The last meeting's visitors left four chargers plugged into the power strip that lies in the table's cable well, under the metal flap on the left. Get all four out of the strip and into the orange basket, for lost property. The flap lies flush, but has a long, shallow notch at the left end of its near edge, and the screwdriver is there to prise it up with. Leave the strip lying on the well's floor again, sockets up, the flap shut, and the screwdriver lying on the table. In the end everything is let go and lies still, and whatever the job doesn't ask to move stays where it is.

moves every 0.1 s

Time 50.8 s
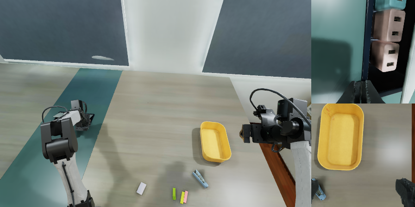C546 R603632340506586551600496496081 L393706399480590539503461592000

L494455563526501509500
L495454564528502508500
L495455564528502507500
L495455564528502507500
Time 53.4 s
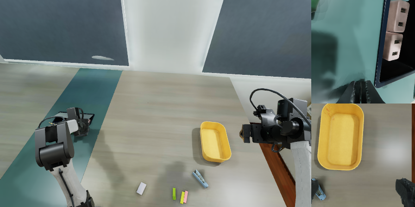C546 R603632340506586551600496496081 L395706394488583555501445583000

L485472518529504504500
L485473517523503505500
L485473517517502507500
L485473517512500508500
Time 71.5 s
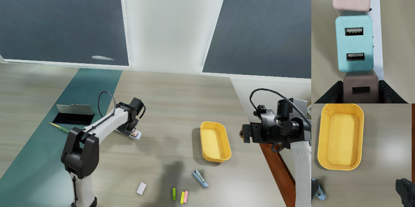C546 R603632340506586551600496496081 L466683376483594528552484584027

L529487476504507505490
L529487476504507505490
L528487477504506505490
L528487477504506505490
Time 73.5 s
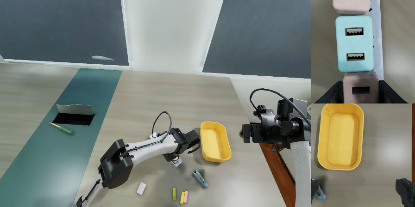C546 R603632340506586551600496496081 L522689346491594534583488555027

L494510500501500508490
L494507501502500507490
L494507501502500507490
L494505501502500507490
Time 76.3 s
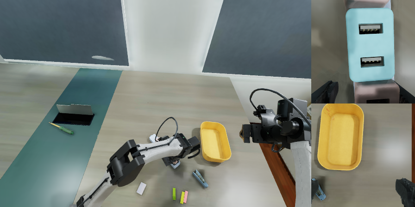C546 R603632340506586551600496496081 L520699347481593533584498554045

L499491499
L500479500
L502467500
R487506503501497500500 L503456502
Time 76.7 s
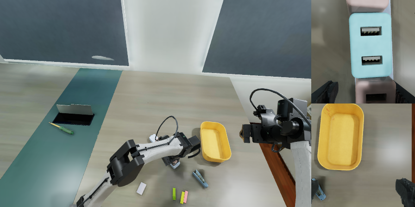C546 R603632340506586551600496496081 L520695347480593532584499554046

R475512505501494501500 L505449504500500496500
R465517507502492501495 L497461510495501491496
R464516508504493501495 L489473515490502486500
R466514510505494501495 L483483521486502481493
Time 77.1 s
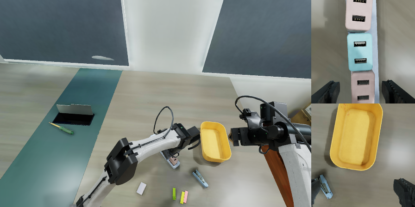C546 R592639341499587550600497507076 L518686350486595527583496556041

R467513511506495501500 L485487524486504477495
R466512513506495501500 L494489524486506474493
R466513513506494501500 L500491522487508472495
R466512513506494501495 L503491522487508470493
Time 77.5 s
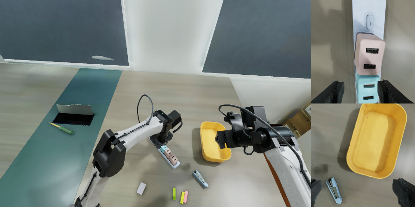C546 R579645343492586550598499518073 L510687359503599511580491559033

R466513513507495501495 L502489522487508470495
R465512513507495502495 L502486523488508469493
R465512514507495502500 L502485523489509469495
R465511514507495502500 L502487524489509469493
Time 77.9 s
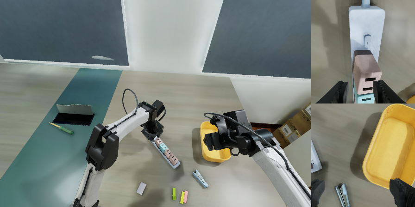C546 R567651345486584552596499527068 L504686366526596497578481560024

R464513515506494502500 L503489525489508469495
R464516515505494502494 L504501522490508473487
R463518516504494502494 L503511517490508477489
R463518515505494502495 L506517509494507483485
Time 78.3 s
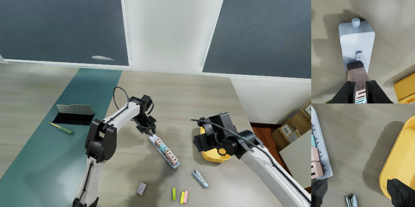C546 R556656347480583552593499537062 L501689373545588485574473561005

R462517515505494502500 L509518507498506487490
R462517515505493502500 L510518505501504490500
R461517516505493502500 L510522505502503492500
R461517515505493502495 L508527506502502493500
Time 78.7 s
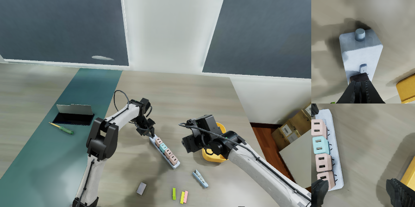C546 R544663350474582552589500546059 L501695373548586482575471560000

R460517514505493502495 L508528507502502494500
R460517514505493503494 L509520508502502494500
R460518514505493503500 L509511508502502494500
R460518514505493503500 L508507507502502495500
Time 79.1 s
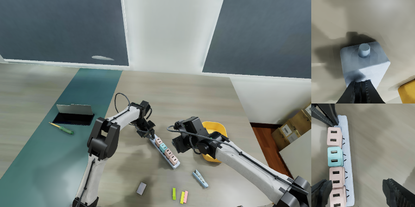C546 R532669353468580551585500553053 L502699373549585482574470560000

R459518513505492503500 L506507506502502495500
R462517512504492502500 L501515504501502499500
R464516512504493502500 L496522502500502503500
R475508511504495502500 L495522501499501504500
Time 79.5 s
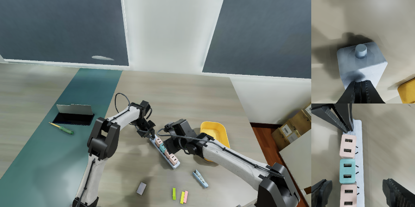C546 R522677355465580549581499559053 L502699373550585482574468559000

R478505513505496503495 L491527499498501506500
R479502514505496504495 L488531498497501508500
R478505514505496503500 L486535497497501510500
R481503511504497502500 L485535497497501510500
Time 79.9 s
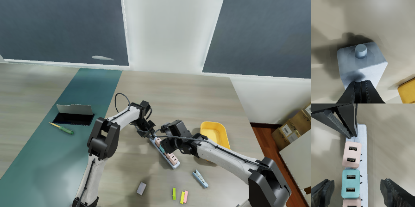C546 R518681357464579549579499561048 L502699373550585482574468559000

R484501510504497502500 L483538497496500512500
R486499511504498503500 L482540496496500513500
R487499512504499503500 L480542496496501514500
R487502511503499502500 L479544495496500515500
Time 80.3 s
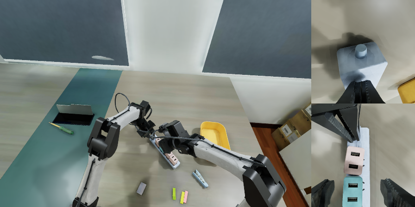C546 R516683359463579549579499561048 L502699373550585482574468559000

R488502510502499502500 L478546495495500515500
R488501510503499502500 L477547495495501516500
R489501510503499502500 L476549494495501517500
R490499508503499502500 L476549494495500517500
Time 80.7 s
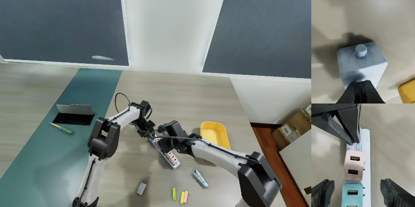C546 R515685360463578550579499561048 L502699373550585482575469559000

R491497507502499502500 L476549494496500517500
R492495506503499502500 L476549494496500517500
R492495506502499502500 L476549494496500517500
R492496505502499502500 L476549494496500517500
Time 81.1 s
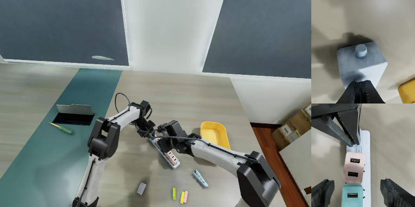C546 R514685361462578550579499561048 L502699373550585482575469559000

R493497505 L476549494496500517500
R494497504 L476549494496500517500
R495498502 L476549494496500517500
R497499501 L476549494496500517500
